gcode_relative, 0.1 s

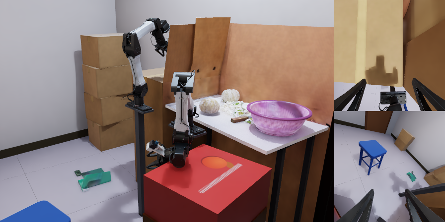R -281 -277 -74, -57 70 -42, 56 71 42, 66. L 270 273 314, 47 -2 -88, 1 -100 2, 95. Camera -991 -1301 598, 59 74 -32, 78 -62 0

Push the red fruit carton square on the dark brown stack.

T1 G91 G1 X-1.3 Y-3.6 Z0.2 A0.2 B-0.2 C0.4 S66.5
